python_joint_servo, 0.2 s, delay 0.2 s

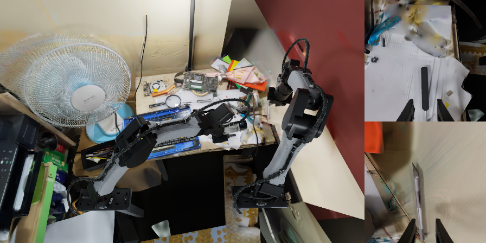R joints -18 121 93 -55 0 -2, 409 -442 39, 11 -3 -99, -28 -96 0, 26. L joints -62 132 102 -27 6 26, 257 -203 44, 16 -54 -83, -99 -6 -16, 29. Camera -122 -22 888, 47 1 -88, -1 -100 -2
right.servo_j([-0.315, 2.114, 1.625, -0.964, -0.001, -0.027])
right.gripper.move(0.026)
left.servo_j([-1.074, 2.302, 1.788, -0.469, 0.112, 0.455])
left.gripper.move(0.029)

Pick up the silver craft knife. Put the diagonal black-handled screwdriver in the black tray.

right.servo_j([-0.300, 2.100, 1.603, -0.915, -0.015, -0.077])
